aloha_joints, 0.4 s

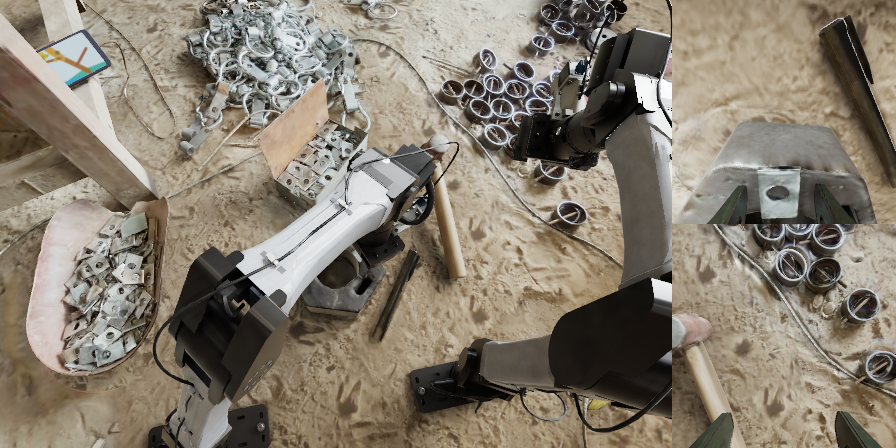R joints -28 89 83 -58 -3 -6, 330 -398 191, 42 -17 -89, -37 -93 0, 63. L joints -52 123 106 -74 0 18, 251 -98 68, -1 0 -100, -94 -34 1, 45. Camera 45 4 682, 40 -8 -91, -19 -98 0
[-0.915, 2.140, 1.850, -1.288, 0.001, 0.312, 0.49, -0.493, 1.546, 1.457, -1.016, -0.049, -0.104, 0.69]

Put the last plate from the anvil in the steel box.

[-0.916, 2.147, 1.848, -1.292, 0.000, 0.311, 0.21, -0.493, 1.546, 1.457, -1.016, -0.049, -0.104, 0.70]
